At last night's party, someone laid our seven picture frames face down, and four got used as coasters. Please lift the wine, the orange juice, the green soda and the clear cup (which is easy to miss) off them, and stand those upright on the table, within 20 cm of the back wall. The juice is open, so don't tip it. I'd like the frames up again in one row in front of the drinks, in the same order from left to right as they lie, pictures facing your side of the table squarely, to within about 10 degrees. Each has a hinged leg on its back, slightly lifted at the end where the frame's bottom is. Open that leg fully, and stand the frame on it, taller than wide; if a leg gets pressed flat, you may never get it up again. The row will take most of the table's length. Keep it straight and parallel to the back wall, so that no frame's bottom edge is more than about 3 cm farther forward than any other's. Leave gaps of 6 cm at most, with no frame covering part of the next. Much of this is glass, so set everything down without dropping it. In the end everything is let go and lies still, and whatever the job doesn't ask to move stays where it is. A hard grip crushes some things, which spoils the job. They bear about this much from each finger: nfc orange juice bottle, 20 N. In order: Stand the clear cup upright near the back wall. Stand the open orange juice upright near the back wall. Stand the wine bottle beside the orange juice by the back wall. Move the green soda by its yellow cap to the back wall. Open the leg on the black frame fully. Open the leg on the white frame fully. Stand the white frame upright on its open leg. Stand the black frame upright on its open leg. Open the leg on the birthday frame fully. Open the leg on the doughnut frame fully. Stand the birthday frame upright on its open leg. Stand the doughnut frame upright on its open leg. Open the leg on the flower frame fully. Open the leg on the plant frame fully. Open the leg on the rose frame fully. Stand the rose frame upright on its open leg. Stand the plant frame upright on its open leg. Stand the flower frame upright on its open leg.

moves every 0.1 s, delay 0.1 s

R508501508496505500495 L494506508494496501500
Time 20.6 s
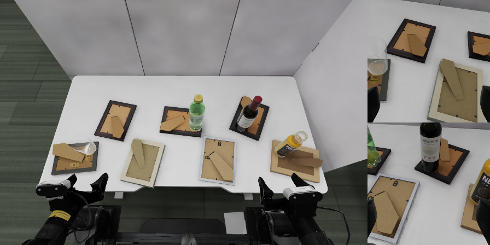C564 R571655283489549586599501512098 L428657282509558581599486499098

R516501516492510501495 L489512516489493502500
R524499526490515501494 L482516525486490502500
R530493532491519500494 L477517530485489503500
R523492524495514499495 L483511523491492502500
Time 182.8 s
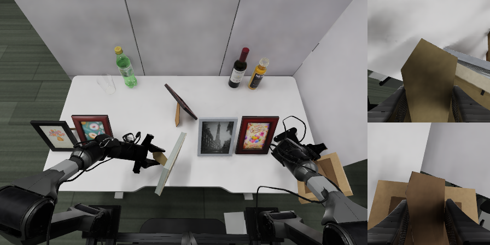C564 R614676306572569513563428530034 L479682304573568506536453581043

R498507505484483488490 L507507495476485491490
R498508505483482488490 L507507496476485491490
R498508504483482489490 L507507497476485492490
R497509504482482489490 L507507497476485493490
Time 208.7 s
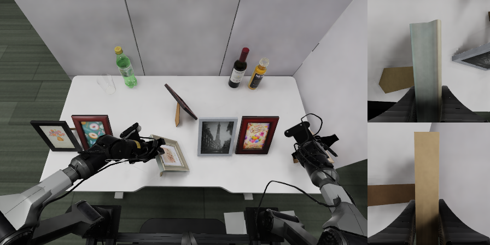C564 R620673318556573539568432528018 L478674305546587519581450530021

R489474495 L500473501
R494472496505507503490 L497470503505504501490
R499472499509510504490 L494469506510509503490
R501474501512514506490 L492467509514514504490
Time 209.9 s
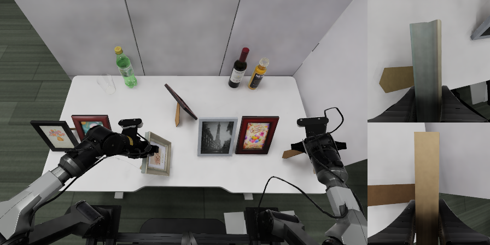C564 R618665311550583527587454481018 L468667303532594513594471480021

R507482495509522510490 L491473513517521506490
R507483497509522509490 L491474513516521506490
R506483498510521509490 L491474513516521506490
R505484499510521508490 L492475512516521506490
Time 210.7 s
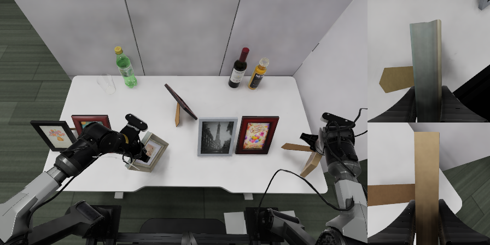C564 R621663307543589518576476439018 L462666304522596514577492437021

R502485503512521508490 L491477512514521507490
R502486503511521508490 L491478512514521507490
R501486503511521508490 L491479512513521507490
R501486504511521508490 L491479512513522507490
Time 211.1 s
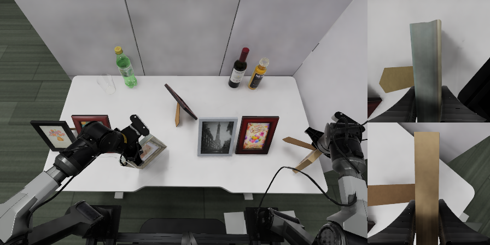C564 R621663307538591516558490419018 L458666305516598515557503418021

R501487505511521508490 L491479512512522508490
R500488505511522508490 L491481512512522508490
R499489505511522508490 L490482512511522508490
R499490506510522508490 L490485512510522508490
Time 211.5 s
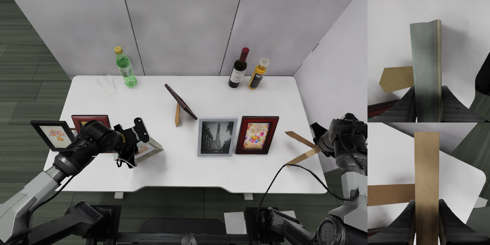C564 R621663307534593515540501409018 L455665306511598516536511407021

R499491507510521508490 L489487512509521509490
R498494507509520508490 L489490512508520509490
R498495507507518507490 L489493511507517508490
R499494506506514505490 L491493510506513506490
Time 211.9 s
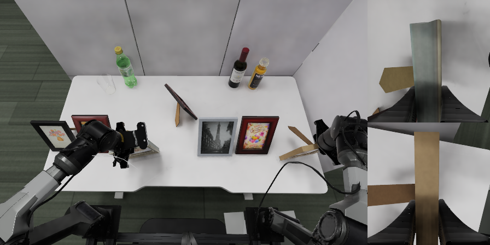C564 R620666308528595514515510402018 L451666307505598517509517402021

R499493505505510504490 L493493509505509504490
R499494505504507503490 L495493510505507503490
R499494505503506502490 L495494510505506502490
R499495505503506502490 L495494510505506502490
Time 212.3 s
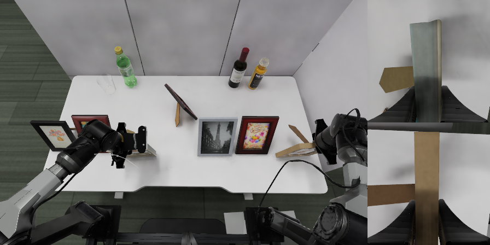C564 R619668308525596512506511401018 L449668307501599516500516401021

R500494505504505502490 L495494511505505502490
R500492505504503501490 L497491512506503501490
R500490505504502500490 L499488512507502499490
R501489505504501499490 L500487512507501499490
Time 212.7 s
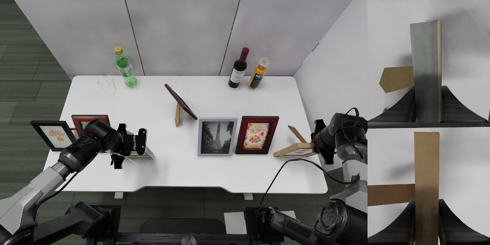C564 R619670308523597511501511401018 L447670307499599513495513401021

R501488505504501499490 L501486512507501498490
R501488505504500499490 L501486512507501498490
R501488505504500499490 L501486512507500498490
R501489504503500499490 L502487510507500498490
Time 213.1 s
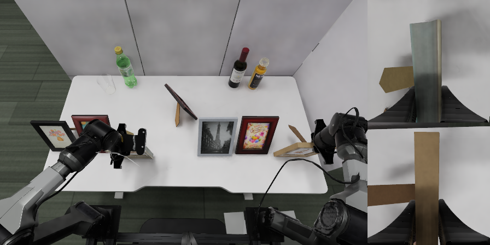C564 R619669309523597511500512401018 L447670308499599514495514401021

R500491503 L502489508506500498490
R500494501 L501492505504500499490
R499497499 L501495502
R499499498 L500498500
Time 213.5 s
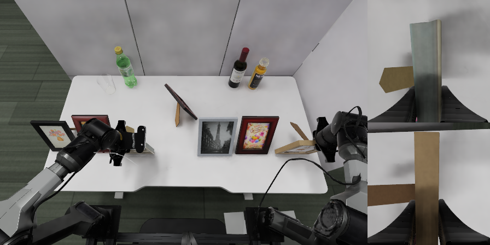C564 R619667310524596513500514401018 L447667310500598519494519402021

hold
hold
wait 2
R500507499 L501506499
R500514499 L501512500
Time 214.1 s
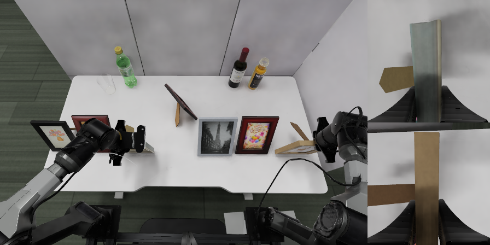C564 R619667309524596513500514401018 L447667310500598520495520402021

R500518499 L501515500
R501518501 L501516499
R501512502501499500514 L501512499499501500514
R502508502501499500505 L501509499498501500505
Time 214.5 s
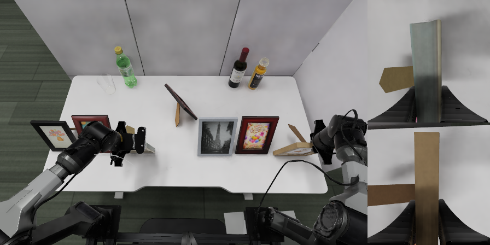C564 R619671309524596514500514401020 L448670311501598521495521402023

R502506501 L501506499
R501506500 L500506497
R500507499 L500506497
R500507499 L500507497
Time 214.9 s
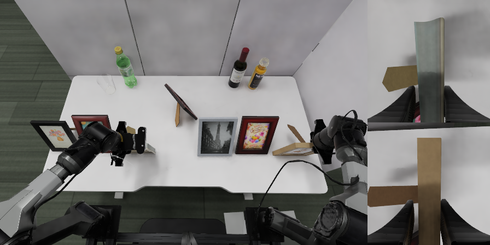C564 R619671310524596515500515401023 L448670311501598522495522403026

R500506499 L500506497
R500504507 L500505506
R500502516 L499503515
R499501525500500500506 L500502524500499500507
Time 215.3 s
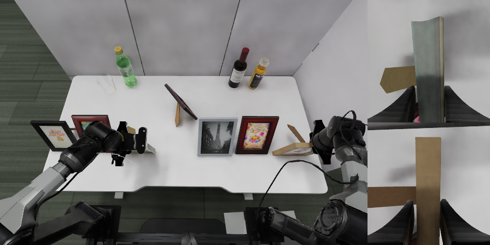C564 R620673310523596514500514401023 L447672312500598519494519402026

R499498529501501499506 L501500529501499500507
R499498529500501499507 L501500530501500500508
R500499528500501499505 L500500530501500499505
R501501527499500499507 L500501530501500499508
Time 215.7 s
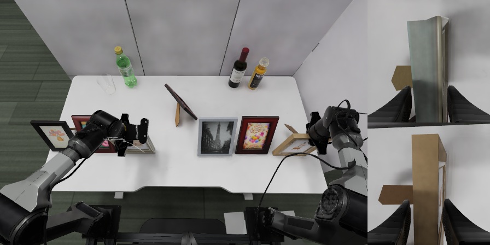C564 R619673319523596515500515401031 L448673320499598519494519402035

R501503525499500499505 L501502529501500499506
R501504524499500499507 L501504528501500499509
R500505522499501499505 L501505526501500499507
R501503516 L501503519
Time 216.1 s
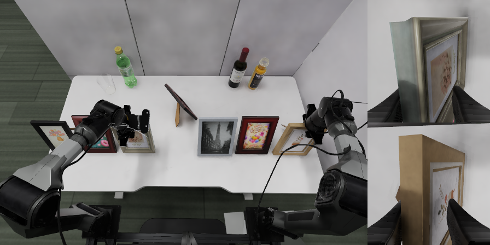C564 R619675328523596515500515401040 L448675329499598519494519402046

R501504512499501499515 L501504515501499499516
R501504510499500499515 L501505512501499499515
R501504509499500499507 L501505512501499499507
R501503509 L501503510
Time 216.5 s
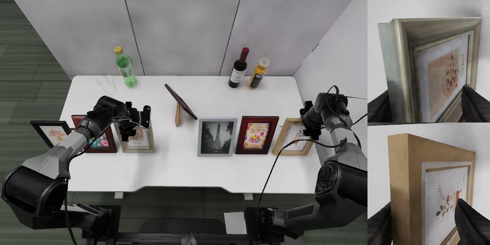C564 R619677332522596514500514401055 L448677334499598519494519402062

R501502509500500498505 L501503509500500499506
R501502509501500498505 L500503508500500499506
R501502510 L500503508
R501501511 L501503508
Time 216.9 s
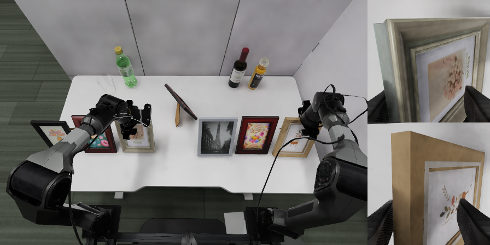C564 R619679333522597513499514401059 L448679337500598519494519402067

R501500509 L501502506
R501498507 L501500504
R502497505
R502496505 L500498501
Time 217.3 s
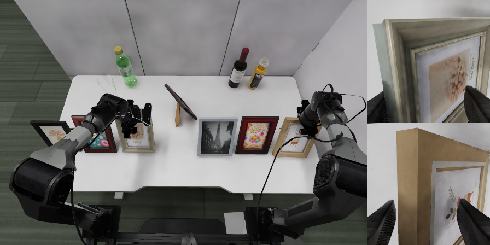C564 R619680334522597513499514401060 L448680338500598519494519402067

R501496505 L500498501
R501496505 L500498502
R501497503 L501498501
R501498502 L501498501
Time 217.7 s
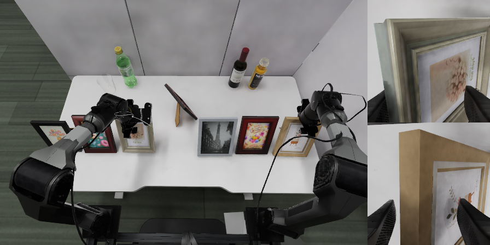C564 R620679335524596514500515401060 L448680338500598520494520402067

hold
hold
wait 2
R500489499501500500506 L500489499500500501507
R499478499502500500506 L500478499500500500507
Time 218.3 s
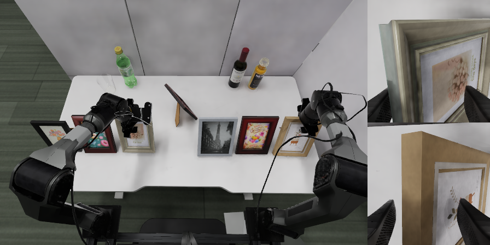C564 R620679336524596515500515401062 L448679339501598521495521402070

R499469498502500500509 L499469498500500500510
R498464496503500501507 L498465496499500501507
R491465487506497500500 L504471498500495498500
R484466479509495500500 L509479499500489495500
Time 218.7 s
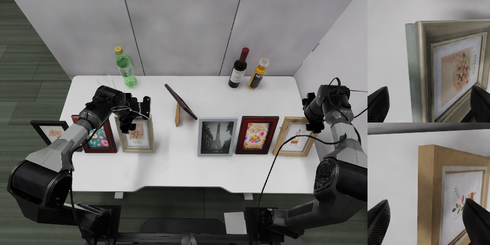C564 R620670337526595519500519402071 L448671340500598520495520402079

R485478481506496500500 L508488499500489495500
R484482479507494499500 L511490499501488494500
R481482475509491498500 L513491500500486493500
R482483476509491498500 L513492500500487493500
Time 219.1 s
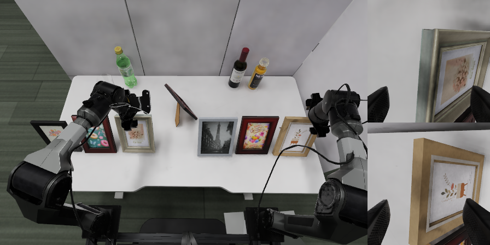C564 R616660329527592529507529404071 L451667340503598520511520403079

R481481476510490497500 L514492501500485493500
R479480474510488495500 L515493501499483492500
R482485479508490496500 L512495501499486494500
R483484478510491496500 L512497501499485493495
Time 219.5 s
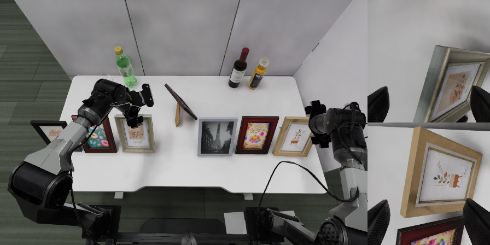C564 R610653323528587541517537409071 L455664341507597522527519406079

R483482475512491496500 L513497502498484493495
R486485479510493496500 L512498502498487494500
R487485477512496499500 L513498503498485493500
R487485473515498502500 L514498503498483492500
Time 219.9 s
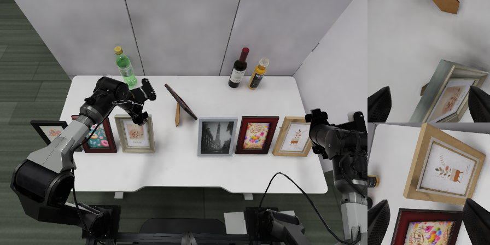C564 R605646315529579554527548416071 L459663342511597523545516412075

R488486473517500505500 L516497504498479491500
R490488477516503507500 L517497505498478490500
R494494487510502506500 L517497506498478490495
R496499494505501503500 L516498507498478490495
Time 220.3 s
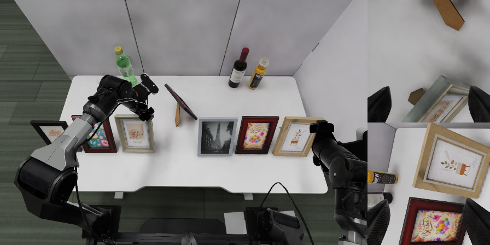C564 R602641307526570567522563426071 L463662343514596523565508425073

R498501498 L516498509498479490500
R498503499 L516498510498479490500
R498503499 L517498510499478490500
R499503500 L517498510499478489500
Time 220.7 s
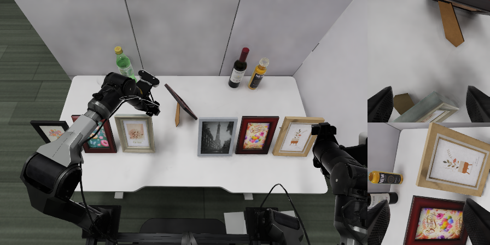C564 R602641306526569568522564426071 L468662346518596524582499443071

R499502500 L517498510499478489500
L516498511499478489500
L516498511498479489494
L516498511498479489494
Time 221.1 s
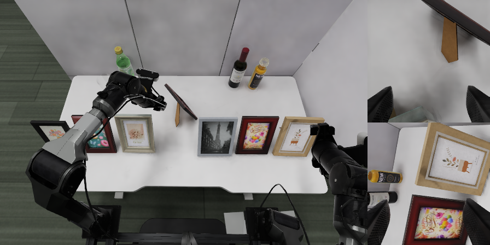C564 R601642307525569568522564426071 L472662348521594526592489462070

L516498511498479489500
L516498511498478489500
L516498512498479489500
L516498511498479489500
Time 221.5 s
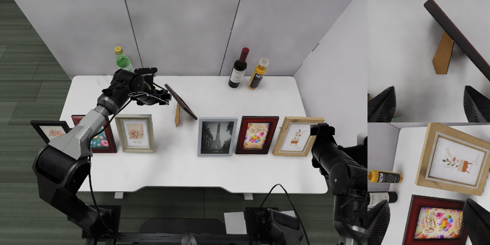C564 R601642307525569568522564426071 L477662351525593528597478486066

L516498511498479489495
L516498511498479488495
L516498511497479488500
L516498511497480488500
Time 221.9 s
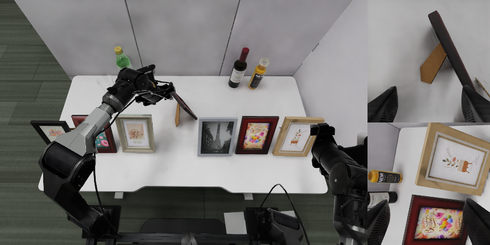C564 R601642307525569568522564426071 L481662355528591531593466514061

L512498508499486492500
L511497506499488493500
L511497506499489493500
L512497507499488492500
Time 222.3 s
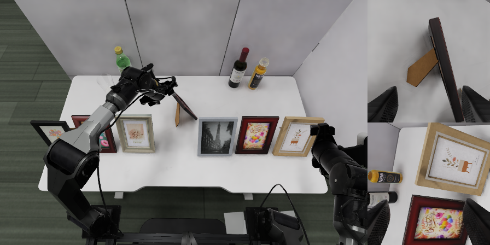C564 R601642307525569568522564426071 L484661357530590532587460530061

L509498505500491494500
L509498505499491494495
L510498506499490494495
L511498506499490493500
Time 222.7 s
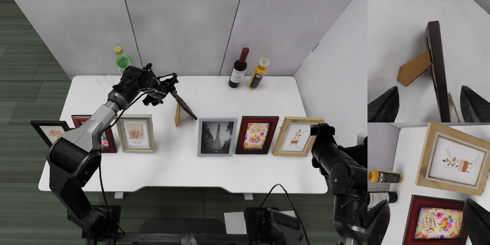C564 R601642307525569568522564426071 L486661359532589534580456541057

L509498503499493495500
L507498502501497497500
L505498501
L504498501
